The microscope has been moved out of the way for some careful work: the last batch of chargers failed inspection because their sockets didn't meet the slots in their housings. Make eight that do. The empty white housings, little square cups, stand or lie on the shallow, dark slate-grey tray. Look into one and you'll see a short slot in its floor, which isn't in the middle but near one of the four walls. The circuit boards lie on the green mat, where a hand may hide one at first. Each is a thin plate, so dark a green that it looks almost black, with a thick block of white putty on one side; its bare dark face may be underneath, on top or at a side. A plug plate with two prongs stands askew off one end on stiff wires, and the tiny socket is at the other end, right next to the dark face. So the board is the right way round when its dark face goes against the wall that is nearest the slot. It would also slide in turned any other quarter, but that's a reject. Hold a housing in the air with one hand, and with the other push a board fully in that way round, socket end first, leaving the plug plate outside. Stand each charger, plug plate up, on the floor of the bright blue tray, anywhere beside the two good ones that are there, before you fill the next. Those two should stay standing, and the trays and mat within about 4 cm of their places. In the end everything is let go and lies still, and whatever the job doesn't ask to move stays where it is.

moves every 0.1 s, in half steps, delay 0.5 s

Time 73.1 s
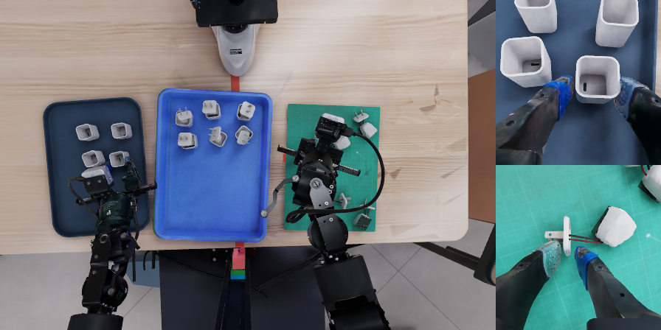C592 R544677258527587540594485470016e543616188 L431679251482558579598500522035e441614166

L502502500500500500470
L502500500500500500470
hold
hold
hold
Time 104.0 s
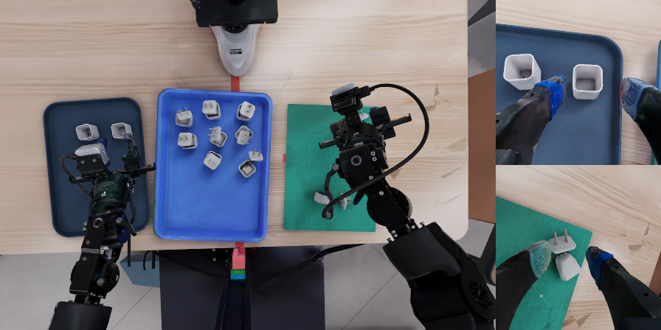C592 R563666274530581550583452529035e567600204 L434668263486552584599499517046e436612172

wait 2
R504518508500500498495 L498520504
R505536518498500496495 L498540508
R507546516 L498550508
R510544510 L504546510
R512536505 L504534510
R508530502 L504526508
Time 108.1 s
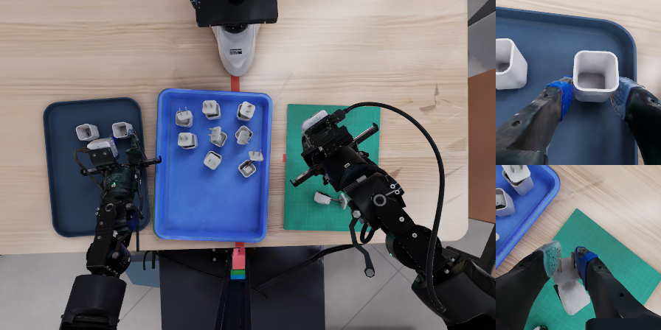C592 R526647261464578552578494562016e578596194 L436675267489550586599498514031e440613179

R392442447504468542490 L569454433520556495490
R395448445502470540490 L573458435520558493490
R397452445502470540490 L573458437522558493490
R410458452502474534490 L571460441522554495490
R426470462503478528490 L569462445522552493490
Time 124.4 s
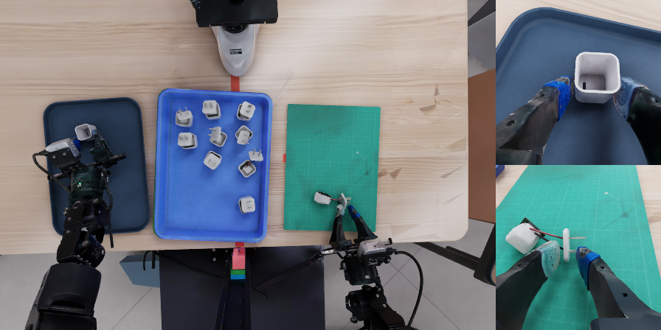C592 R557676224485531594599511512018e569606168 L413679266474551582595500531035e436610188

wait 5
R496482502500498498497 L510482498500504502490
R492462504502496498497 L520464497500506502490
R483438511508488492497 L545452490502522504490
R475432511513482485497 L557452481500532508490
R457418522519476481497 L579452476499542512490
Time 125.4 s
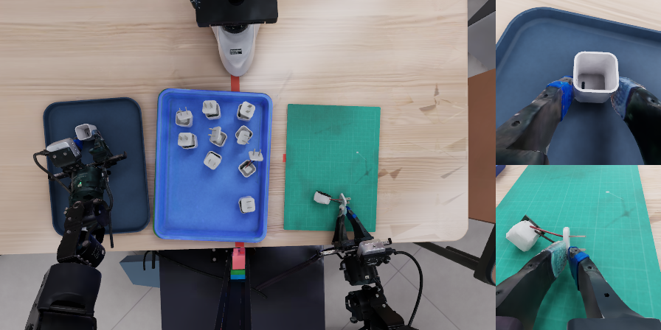C592 R557676224485531594599510513004e570605168 L413679266474551582595500530031e434609186

R447412525519472479497 L597454475499548512490
R439410529519470479497 L605458473499552512490
R436412533521470479497 L605460473501550512490
R432414537523468479497 L607462475501550512490
R432414541523470477497 L609464477501550512490
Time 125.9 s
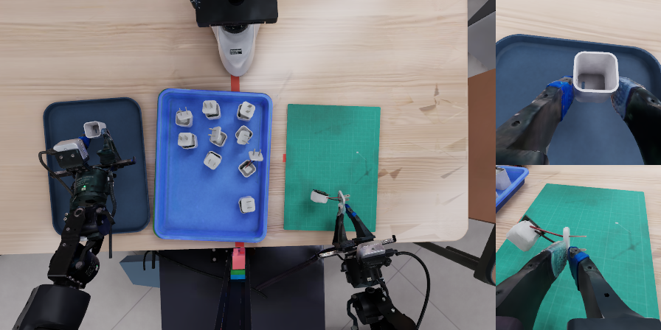C592 R551663228477525594597499525004e577599169 L427667266489548587599503510031e428606179

R432418543523470477497e515478519 L609464479503550512490e496496504
R428416543523470479497e509484516 L611462485506550510490e502502510
R436424547521474481497 L613464485504548508490
R438430545521476483497 L617462486504548508490
R446446537519480485497 L613462489506546508490
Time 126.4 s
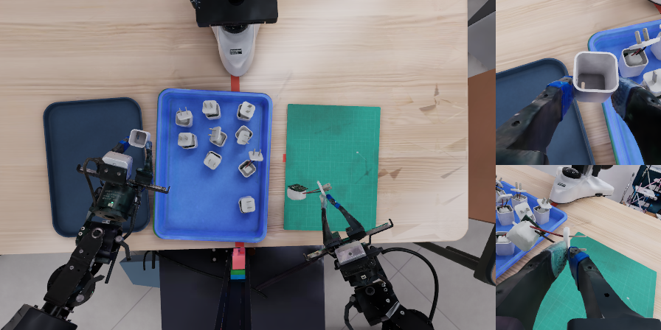C592 R535643236456517588584473547004e584591174 L455658259523548584593513467031e422602175

R453458530515482489497 L604464493508542506490
R461476522510486490497 L586470496506534506490
R467482520510488494497 L572474497504528504490
R477498515506492496497 L556478499504522502490
R487508513504494496497 L544482500504518502490
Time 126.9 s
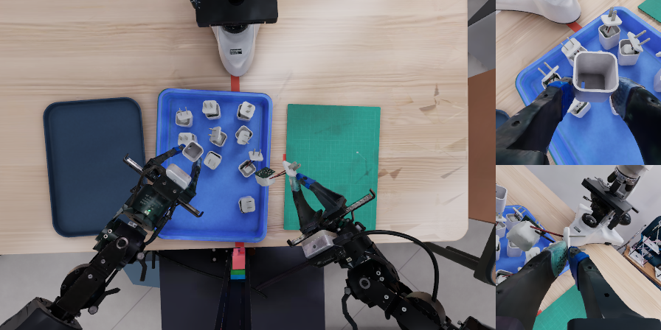C592 R519628246439513578564451559004e585589180 L482651254552551569569522431031e422602179

R496510506 L526488501502510502490
R500504504e496508494 L512492505
Re496506492 L504496502
R502496502
hold
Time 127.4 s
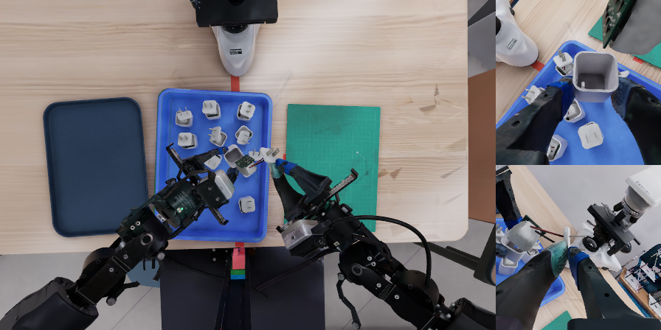C592 R511626250432512572555444562004e584592184 L498647252564552556551526418031e426604185

hold
R498506504
R494512508502498500497
R492514510
R496510508
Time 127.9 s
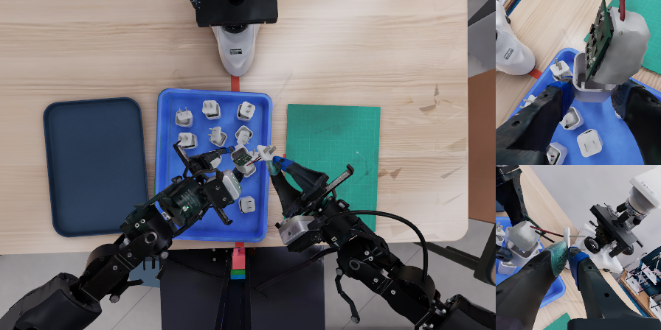C592 R511626251431512572555443562004e583593184 L499646252565552555550526417031e427604187

R496506506
R500504504
R502504502
R510504502
R516504503
R516504503
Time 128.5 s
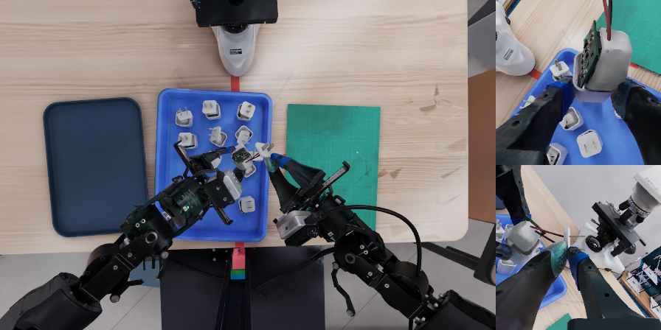C592 R510629252431512572554443562004e581595184 L499646252565552555549526417031e427604187

R508504502498502492497
R498504504497504484497
R492504506493504474497
R488500505493506472497
R492498506497504478497
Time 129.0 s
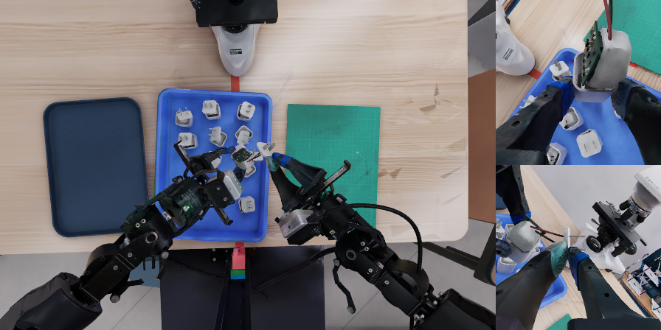C592 R512630252431511571554443562004e581595184 L499646252565552555549526417031e427604187

R490500504497504482497
R486502505495504480497
R488504503495504484498
R490506504498502492498
R492514504
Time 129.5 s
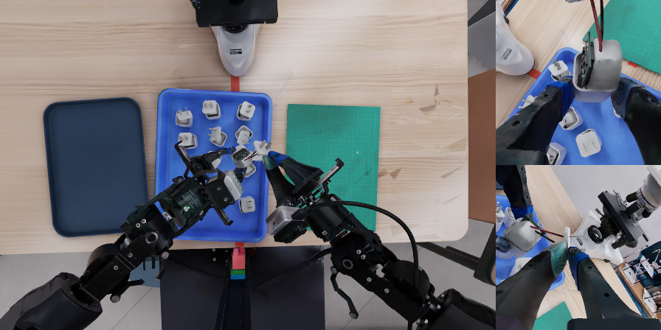C592 R509630253436526572546437563004e581595186 L499646252565552555549526417031e427604187

R494512504
R498516506
R496516506
R496516506
R498510504
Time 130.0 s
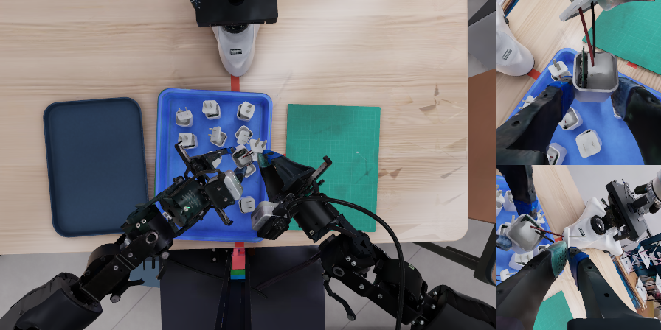C592 R507632254441535573540434564004e580596187 L499646252565552555549526417031e427604187

R500506502
R500504500 L504498498
R500504500 L504498498
R502504500 L504498498
R502504500 L504496498
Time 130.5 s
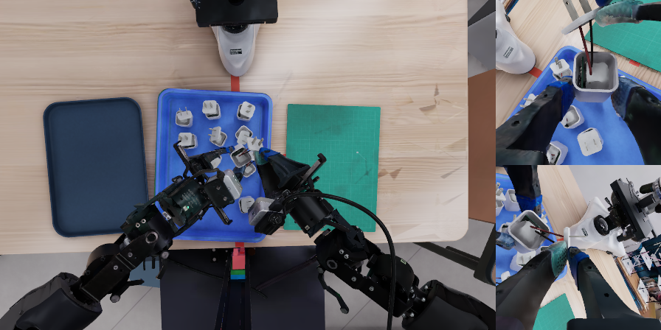C592 R506635255441534573540434564004e578598188 L499647252564553555549527417031e427604187

L504498498
L504498498
R502502502500500500514
R502502502500500500508
R504496492500498500505
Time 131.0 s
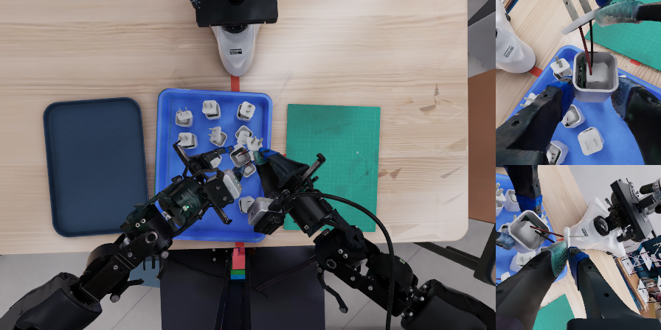C592 R506635255441534573540434564004e578598188 L499647252564553556549527417031e427604187

R511490486
R521484475 L487516485496496498490
R524480465 L471532473492494496490
R533482472 L450560450486492495490
R541480482 L435580435482488495490
R560490501502500502508 L427604426476488495490
R568500509502500502508 L428614422474488493490
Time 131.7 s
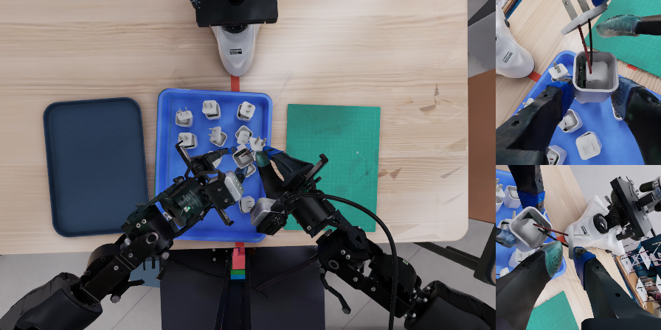C592 R509635253442535573539433563013e580595187 L501645252567550555549526417031e426604185

R571510517502502500511 L441608437476490495490
R569516517502500498507 L454596448480492497490
R555516515502500498509 L469574471486494499490
R547518514500500498506 L483560479490496500490
R534516510 L490544490
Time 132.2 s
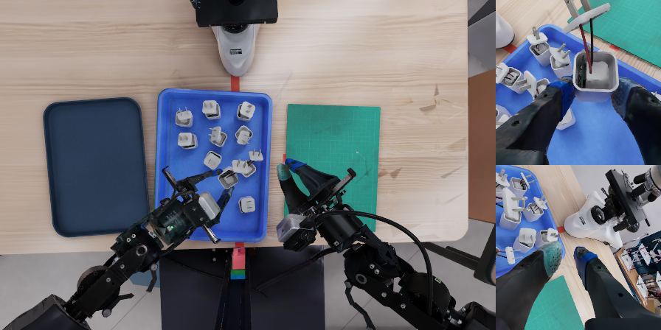C592 R520633250440535572540435564019e586587184 L491659239570547554557510418031e424603178

R529514511 L492538494
R520512509 L494528496
R510512506 L494524498
R502504504 L496514500
R498496502 L494510500
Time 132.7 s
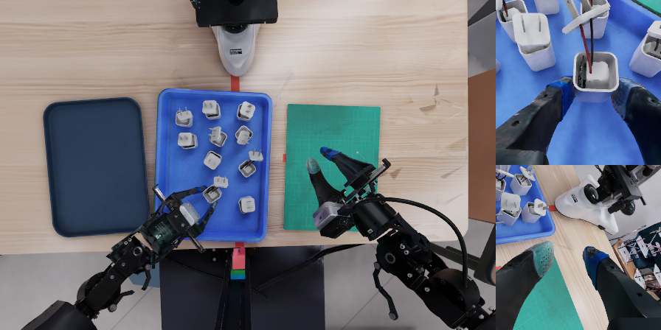C592 R533639253441536572539434564030e588584183 L484675231569550552561499420031e426606176

R496492502 L494506500
R494492502 L492508500
R494492502 L492508500
R494492502 L492508500
R496494502 L496504500
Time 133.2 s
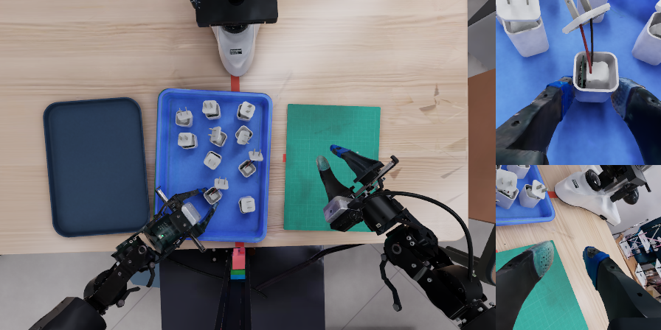C592 R537642254442537573539434564030e587585183 L484679230569550552561499421031e429607176

R498494502 L496504500
R498496502
hold
hold
hold
L500500500500500500514
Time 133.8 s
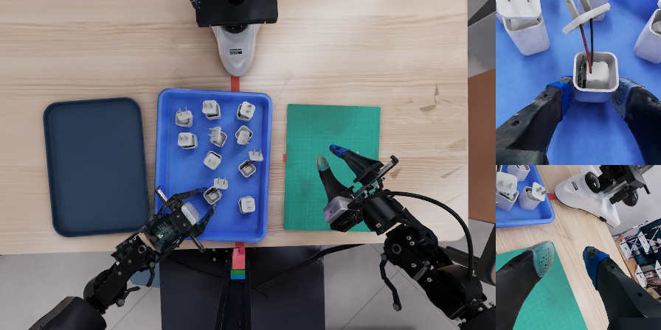C592 R536642254441536573539434564030e587585183 L484679230569551552560499420031e429607176

L498500500500500500514
L500500500500500500512
hold
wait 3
L494494496
L488486491
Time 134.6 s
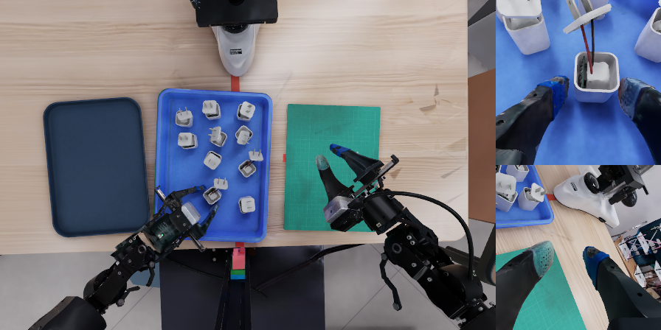C592 R536642254441536573540434564030e587585183 L484679230569551552560499420043e428607176

L481474485
L473470481
L467464478
L463462476
L465442470
L470426467
L476410461
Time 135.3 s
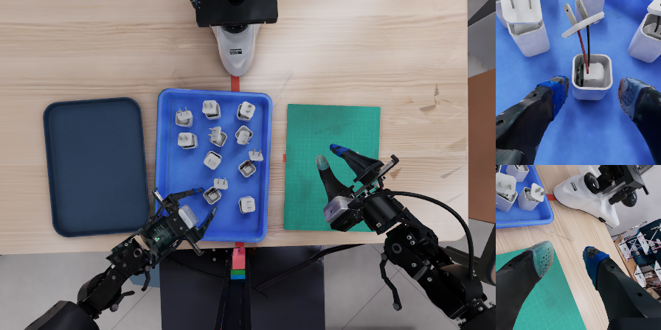C592 R536642254441536573540434564030e587585183 L482675228570550551559499420043e425604174

L478406457
L482418459
L486436463
L489462469
L493476476
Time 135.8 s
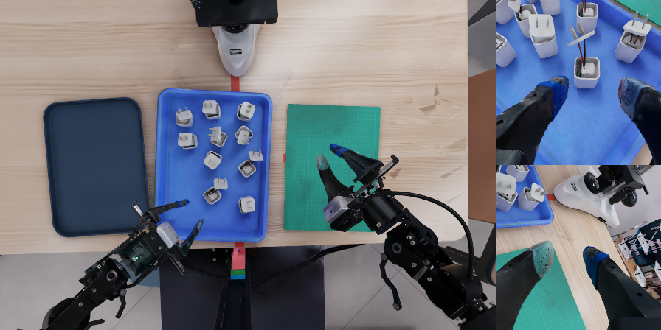C592 R536641254441536573540434564030e587585183 L476659223569550552561500420043e415591170

L497490486
L500496492
hold
hold
hold
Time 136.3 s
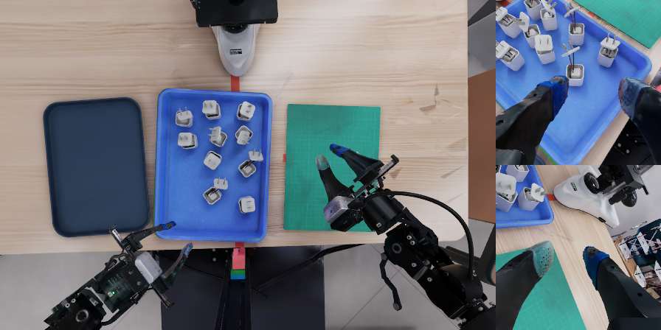C592 R536641254441536573540434564030e587585183 L474645216569551552560500420043e408576169

hold
hold
hold
hold
hold
hold
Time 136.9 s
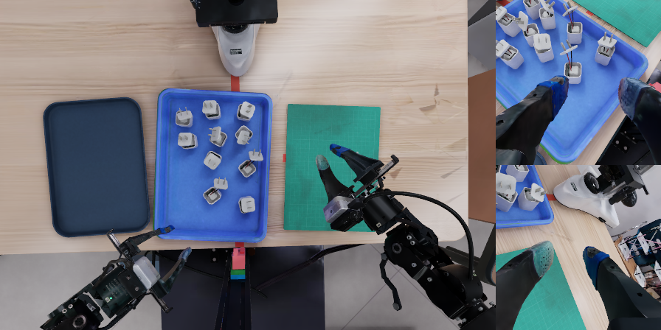C592 R536641254441536573540434564030e587585183 L474645215569551551560500420043e408574169

hold
hold
hold
hold
hold
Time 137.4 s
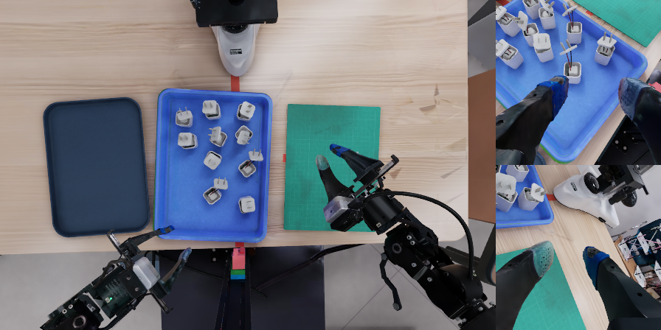C592 R536641254441535573540434564030e587585183 L474645215569551551560500420043e408574169

hold
hold
hold
hold
hold
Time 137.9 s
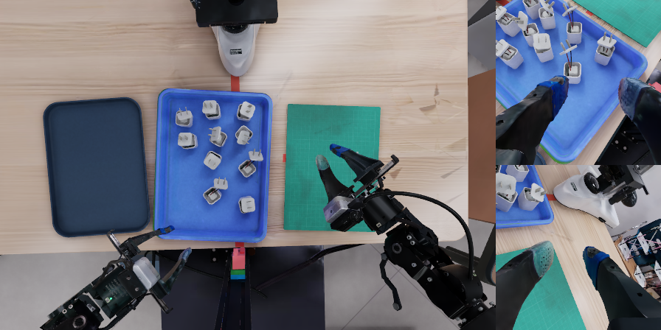C592 R536641254441535573540434564030e587585183 L474645215569551551560500420043e408574169

done
